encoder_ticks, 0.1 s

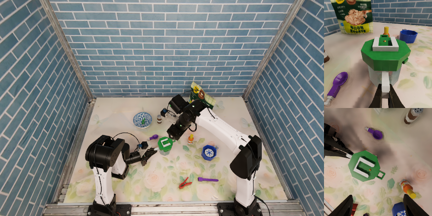R joints 40 114 112 -73 -4 -12, 327 -10 185, 15 25 -96, 79 -61 -3, 72. L joints -14 116 18 80 51 14, 288 96 50, 39 -90 -19, -92 -40 1, 10. Camera -112 71 916, 63 -2 -77, -2 -100 1
2507,3342,3327,1223,1997,1915,72,1890,3371,2253,2961,2631,2202,10

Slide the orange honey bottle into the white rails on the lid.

2430,3265,3153,1306,2057,2090,59,1890,3371,2253,2961,2632,2202,3
